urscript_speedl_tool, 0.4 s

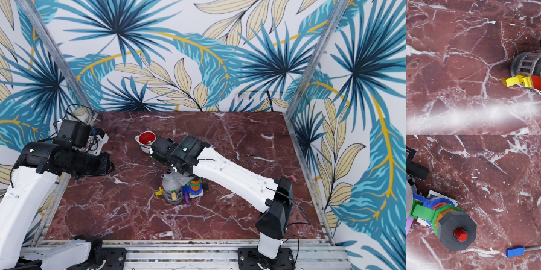R -29 640 357, 9 88 46, 74 -37 56, 34. L -305 616 341, 21 91 37, 98 -22 -3, 16. Camera 883, 1 78 62, 100 -1 0

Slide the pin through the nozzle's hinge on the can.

speedl(in_tool([-0.086, 0.159, 0.103, 0.05, -0.39, 1.15]), a=5) # right
rq_move(160) # right
speedl(in_tool([-0.006, -0.030, -0.037, 0.23, 0.17, 0.07]), a=5) # left
rq_move(213) # left
